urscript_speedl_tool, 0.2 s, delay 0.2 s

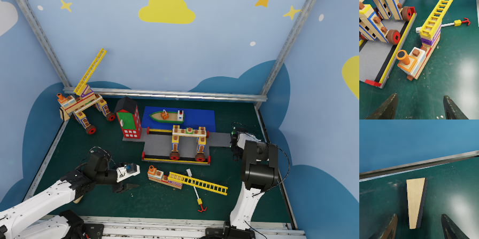R 412 866 407, 72 67 -19, -23 -3 -97, 57. L -159 792 314, 75 62 23, 21 11 -97, 61. Camera 901, 3 78 62, 100 -3 0

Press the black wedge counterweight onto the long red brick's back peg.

speedl(in_tool([0.000, 0.001, 0.027, 0.00, 0.00, 0.01]), a=5) # right
rq_move(96) # right
speedl(in_tool([0.000, 0.000, 0.000, 0.00, 0.00, 0.00]), a=5) # left
rq_move(84) # left
